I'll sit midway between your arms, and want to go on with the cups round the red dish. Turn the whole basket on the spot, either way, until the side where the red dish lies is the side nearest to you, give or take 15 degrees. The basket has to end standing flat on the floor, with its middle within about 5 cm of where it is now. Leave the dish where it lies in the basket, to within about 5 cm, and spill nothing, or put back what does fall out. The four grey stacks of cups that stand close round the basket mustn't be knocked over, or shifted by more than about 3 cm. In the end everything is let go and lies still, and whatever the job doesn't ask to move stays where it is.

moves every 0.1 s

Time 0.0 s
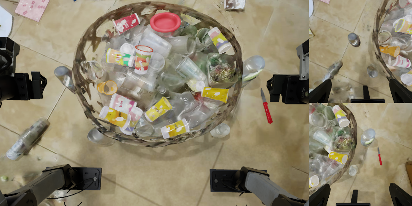C577 R587648300500588547600500501092 L410650302500589546600500499092

R498504499500502501500 L502503506500502499500
R495509498500505502500 L504506512500503499500
R491516496501510503493 L508512524500506497493
R487517494503514504493 L512516532500509495493
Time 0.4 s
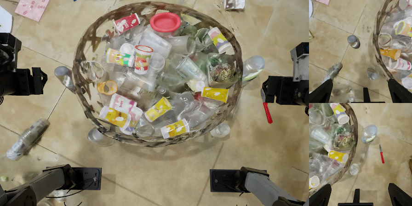C577 R585654300500590544600502497088 L410652307502589546600499498087

R488514492503515504500 L515516531500510495500
R490515492504517504494 L517517531500511495494
R490518494504519504494 L518516533500512495494
R489519493503519505500 L518517533500512494500
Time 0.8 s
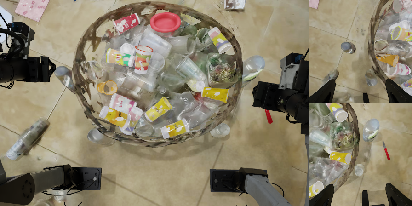C577 R580662297502589545599505485081 L414659318510590543599494489080

R489520493503520505494 L518516536500512494494
R489521494504521505494 L519511537502512494494
R490520494505520505500 L519507538504512495500
R491520494505521505495 L519505539505512495495
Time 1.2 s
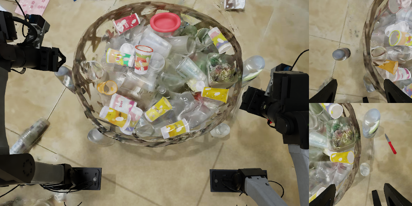C577 R575671295506589545595509470074 L418668329519590539597488480074

R491521494505521504495 L519505540505513494495
R492520495505520504500 L518505539504512494500
R493521496505520504494 L519507539504512494494
R492521497506521504494 L521507540504512495494
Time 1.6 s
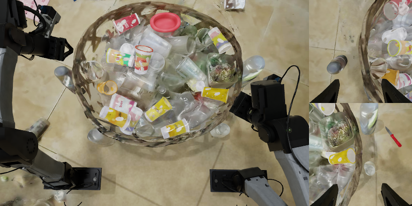C577 R571680292510589545589513456067 L422674340527589536594483471066

R492521497506520504500 L521507538505512495500
R493521498506519504495 L520508536504511495500
R495518499506517503500 L518507532504510495500
R496515499506515503500 L516505528504508496500
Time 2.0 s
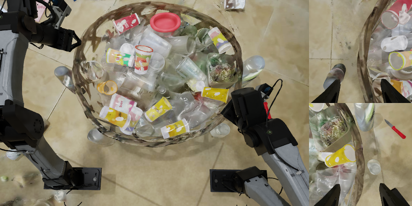C577 R567689291513588545582516445062 L426681351533588533591479463065

R497512500506513502500 L515503522504507496500
R498509501505511502500 L514499519504507497500
R499507502505509501500 L512498516504506497495
R500505503504507501500 L512498513504505497495
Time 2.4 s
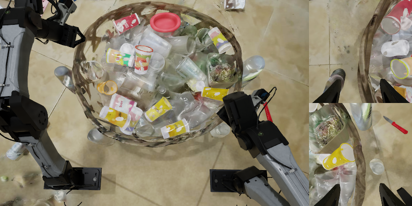C577 R565694290516587547577519439062 L428684355536588532589478459062

R500506503503506500500 L511499510503504498500
R500506503503505500500 L510499511503504498500
R499506503503504500500 L510499512504503498500
R499506503503504499500 L510499512504503498500
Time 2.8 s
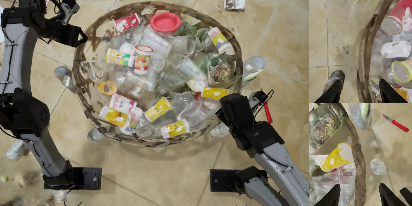C577 R565696290516587547575520437062 L430686357537587531588477458061

R499504503503503499500 L509498510503503498500
R500502503502503499500 L508497508502503498500
R501499503502503500500 L507495508503502498500
R501498503503502500500 L507493506503502498500
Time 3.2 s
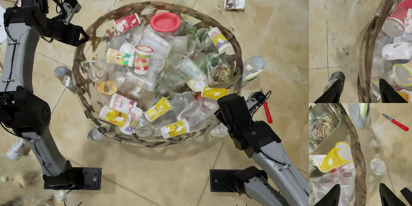C577 R565698290517587546574520436062 L430687358537587531588477458061

R501497503503502500500 L506492505503502498500
R501497503503502500500 L506492505503502498500
R501497503503502500500 L506492505503502498500
R501496503503502500500 L506492505503502498500
R501496503503502500500 L506492505503502498500
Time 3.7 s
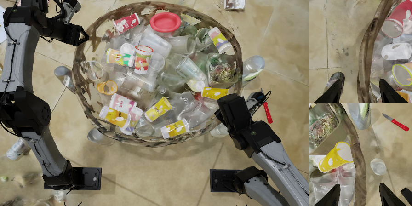C577 R565698290517587546574520436062 L431687359538587532588477457061

R501496503503502500500 L506494504503502499500
R501496503503502500500 L505497502
R501496503503502500500 L502499501
R501497503
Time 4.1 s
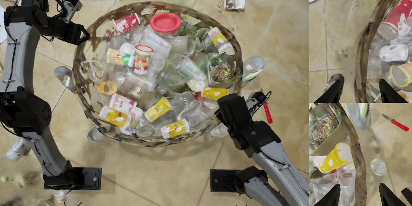C577 R565698291518586547573520435062 L432686359539586532587477456061

R500497502
R500498501
hold
hold
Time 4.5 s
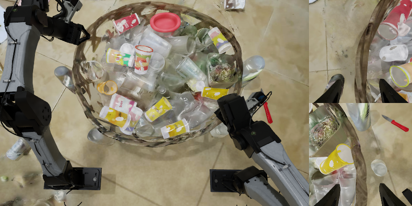C577 R565697291518586548573521435062 L432686359539586532587477456061

hold
hold
hold
hold
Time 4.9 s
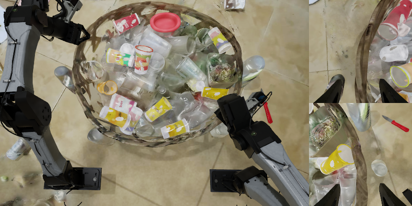C577 R565697291518586548573521435062 L432685359539586533587477455061

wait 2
R499510501 L505510500
R498521501500499500500 L509520499
R498529499 L514530496497499500500
R498532499497499498500 L516528495496499500500
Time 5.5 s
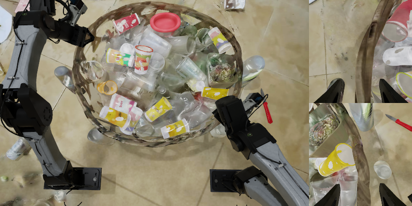C577 R564703293517584551573524436062 L435693361540585533586478454061

R498528499496499498500 L512518498498498500500
R499523499496500498500 L508515498498497500500
R500514498497500499494 L503512496497497500494
R500508498498500499494 L500508495496497501494
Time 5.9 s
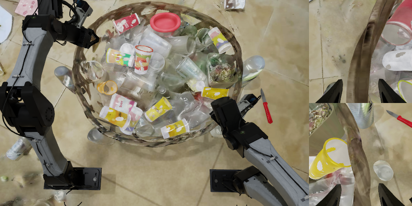C577 R563708293517585550574522436059 L438696362541585534586477454058

R501505498498500499488 L499505496497498501488
R500504499499500499488 L499504496497498501488
R501504499499500499488 L499505496497498501488
R501504499498500499488 L499505496497498501488
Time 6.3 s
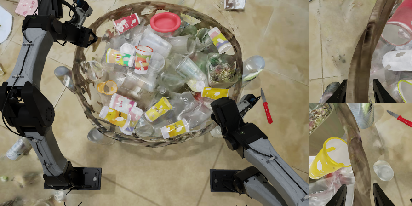C577 R563709293517585550574522436040 L438696362541585534586477454038

R501504498498500499488 L499505496497498501488
R501504499498500499488 L499505496497498501488
R501504499498500499488 L499504496497498501488
R501504499498500499488 L500504496498498501488
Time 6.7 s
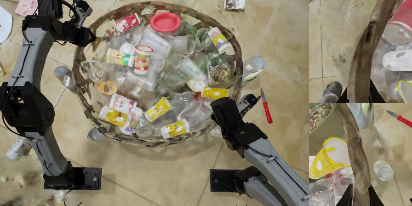C577 R563709293517585550574522436023 L438696362540585534586477455022

R501504499498500499488 L500504496498499501488
R501504499498500499490 L500504496498499501490
R501502499499500500492 L500503497499499501492
R501501499499500500494 L499503497499499501495
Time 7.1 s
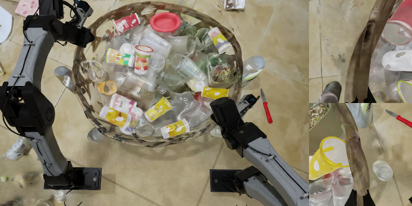C577 R563709292518585549574521436009 L438697362540585533586477455006

R500501499499500500495 L498503497499499501495
R500501500499500500495 L498503497499499501495
R500501500499500500495 L498503497499499501495
R503492503499498500504 L496494493499497501504
R505483507499496500500 L493486490499495501500
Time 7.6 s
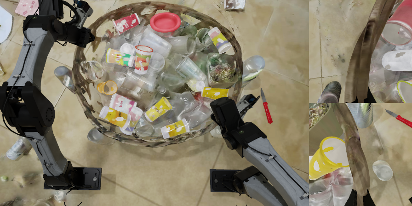C577 R563709293518586549574521436009 L438697361541585533586476455006

R510481520500490500500 L488484477499490501500
R514478533501485501500 L483483466499484502500
R516479542502480499500 L481483457499480502500
R513479550503478499500 L480483455500479502500
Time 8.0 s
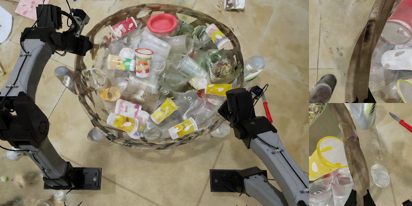C577 R568709297513588546579519441009 L437697354538585535590475463006

R506479544505480499500 L482482465501482502500
R503478546505479500500 L484482465501481502500
R503478550506478501500 L485482464502480502500
R501477546506480501500 L487482469502482502500
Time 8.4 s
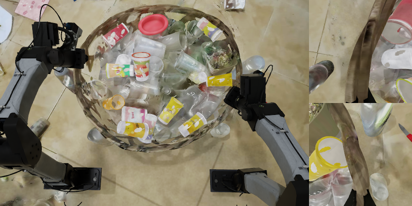C577 R573709310504589545588518456010 L433697339530587539595475481006

R499477547507480502500 L488482468503481502500
R498477551507479502500 L490481467504480502500
R497477547507481502500 L491481471504481502500
R495476549507480502500 L494481470505480502500
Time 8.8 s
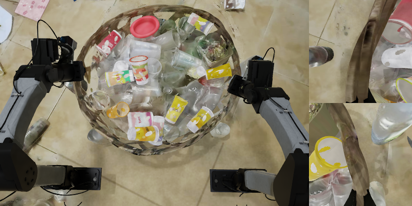C577 R575709320497589544594518470010 L432697328524588541597475496006

R495475552508479502500 L496481469506479502500
R494475547508482502500 L496481474506481502500
R492474547508481503500 L498481475506481503500
R490474552508480503500 L500481472506480503500
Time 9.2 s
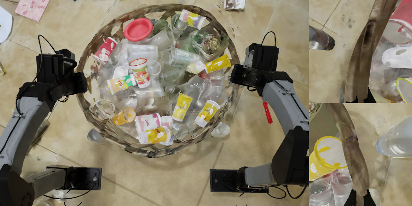C577 R576709332490590543597518485010 L434697317516589543596476512006

R489474548508482503500 L498480476507481503500
R485474549508481504500 L499481475507481503500
R483473551508480504500 L502482473507480503500
R483473547509482504500 L501482478507481503500
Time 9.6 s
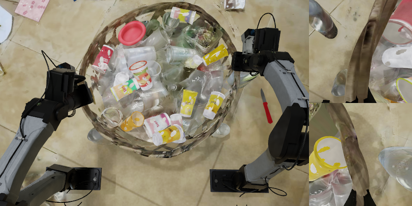C577 R575709344483590539598519500010 L437696306509589545593477528006

R479474547509481505500 L502482478508481504500
R477472550509480505500 L504484476507480504500
R477473546509482505500 L502484480508481504500
R473473546510481506500 L502485481508481505500
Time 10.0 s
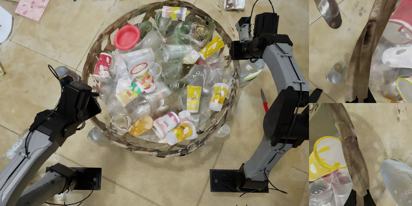C577 R573709354476591535597520515010 L443695296502589545588478541006

R470473548509480506500 L504486479508480505500
R470478543510482506500 L501489483508481505500
R470484535510485506500 L497491491509485505500
R475490524509489505500 L491493499508489505500
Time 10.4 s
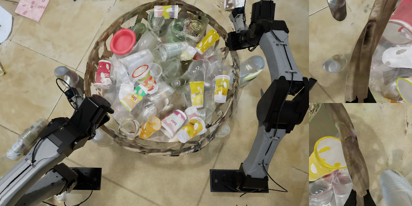C577 R570710363471590532594521526010 L448695289496589545583478552006

R479497517508492505500 L487497503508492505500
R481497513507494505500 L485496506507494506500
R482497511505495505500 L485495506507495506500
R485498507503496504540 L486493506507495506540
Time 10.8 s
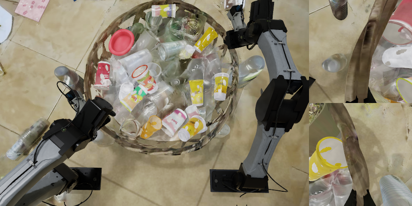C577 R568709366469588535593520531018 L448696289494589546581478554015

R485497507503496504540 L486493506507495506540
R487498504502496504533 L488493505506496505535
R492499503501497504513 L491495503504498503515
R494499503501498504506 L493495502503498502507
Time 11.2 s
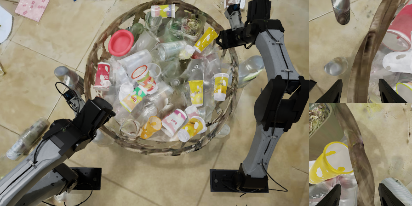C577 R566709367468588536592520533059 L446695290491587548580479555059

R494499503501498504500 L493496502503498502500
R494499503501498504500 L494496502503498502500
R494499503501498504500 L493496502503498502500
R497490497501498504500 L491485502503499502500
R502481492501499504500 L489475501503499502500
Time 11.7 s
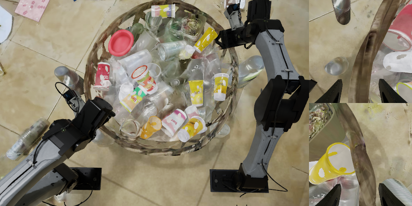C577 R565709367467587536592521533060 L445695289490588547581480555059

R511467477501503503500 L487459508503503501500
R516452462501506502500 L485447518504506498500
R520446457503510501500 L485455525502511498500
R519447460505512501500 L488468526500516499500
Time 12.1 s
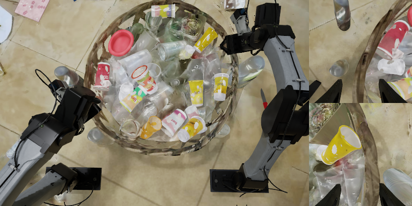C577 R568702357467587535593523529060 L441683293492587548581478555059

R516460461503514500500 L490479525498519500500
R512478473501511500500 L495487517498516500500
R512484471501513500500 L496490520498517500500
R513485466501516500500 L495491527498519499500
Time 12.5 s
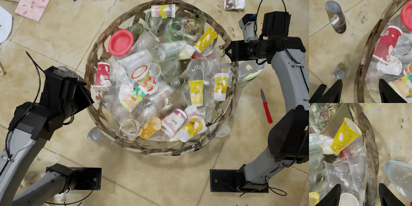C577 R570695345471587540595524519060 L437680300500590544588479543059

R513482460501517499500 L494491532498519499500
R512478461503518499500 L496492534499521499500
R510480459503519499500 L498491536499522498500
R508485460501519499500 L497491534500521498500
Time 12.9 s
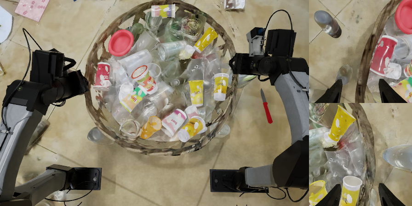C577 R572691334477586545597523506060 L435680310508592539593479531059

R504487460501519499500 L498492534499521499500
R500488459501520499500 L499494533499522499500
R498489461501518499500 L500494533499520499500
R497489461502519499500 L500496532499520499500
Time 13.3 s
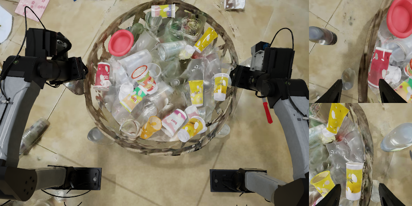C577 R570687320486586549597523488060 L434680322517593532597479512059

R497492459501520499500 L500495534499520499500
R497494459500520500500 L499495533499519500500
R497496461500520500500 L500498533499519500500
R498498465500519499500 L501499530500517500500
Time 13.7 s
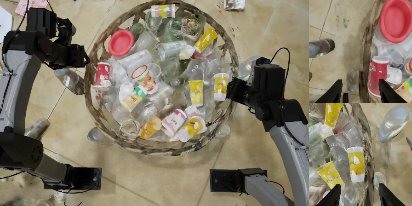C577 R566685307493586551594523474060 L435681332522595523598478496059

R498500468500518499500 L500500527500515500500
R501500474500516499500 L499500522500512500500
R504500479501514499500 L498498518501510500500
R505503485501511498500 L498500514502507499500
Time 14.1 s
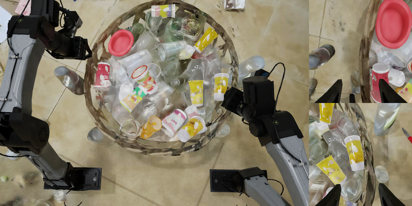C577 R564685300499586551590523463060 L436683338525595518596478485059

R504505488501509498500 L498502511502505499500
R504507489500507498500 L498503510501504499500
R504506490500506498500 L498504511501503500500
R504505491501506498500 L498504510501503500500
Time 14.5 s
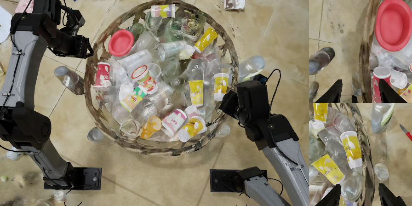C577 R563688297502587550588522459060 L436685340525595517596478481059

R503504492501505498500 L499503509
R503504493501505498500 L499502509501503500500
R504501495502504499500 L499500507
R506500496502504499500 L499499505
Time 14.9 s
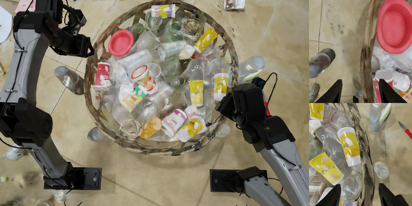C577 R563690296503587549587522457060 L436686342525595516595478479059

R506498497502503499500 L499498503
R505498498502502498500 L499497503
R505498498502502498500 L499497503
R505498498502502498500 L499497503
